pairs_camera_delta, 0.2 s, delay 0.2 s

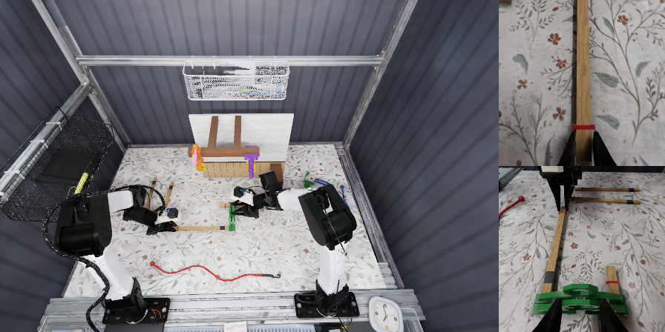R -57 170 926, -88 31 36, -2 -77 63, 34. L -303 246 931, 64 49 60, 1 77 -64, 14. Camera 891, 0 -64 -77

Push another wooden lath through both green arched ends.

R: position x=+1 y=+1 z=+3 rotation rx=-0.5 ry=+0.9 rz=-0.2 grip=-34 | L: position x=+0 y=-1 z=+0 rotation rx=+0.2 ry=-0.1 rz=+0.2 grip=-2
